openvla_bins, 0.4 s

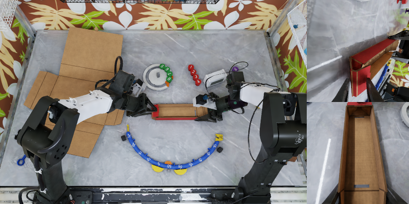R 179 41 905, -75 28 60, -1 -91 41, 60. L -5 34 886, 73 27 62, 68 -32 -66, 23. Camera 854, 0 -41 -91

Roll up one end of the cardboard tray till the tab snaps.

128 128 128 128 128 128 153 132 128 129 127 107 136 58
